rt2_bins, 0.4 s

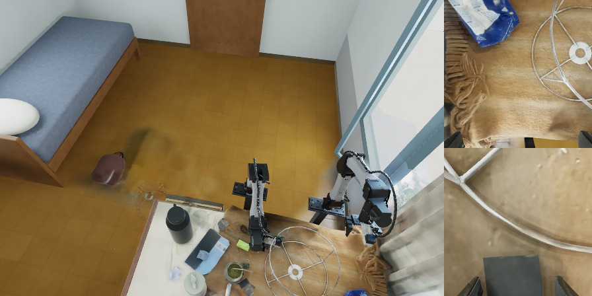R 306 -101 18, 6 41 -91, 99 -15 0, 61. L 271 275 305, 47 0 -88, 0 -100 -1, 93. Camera 787 -227 1500, -58 -13 -81, -22 97 0

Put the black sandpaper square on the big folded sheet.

0 128 128 129 128 129 127 107 128 128 128 128 128 128 0
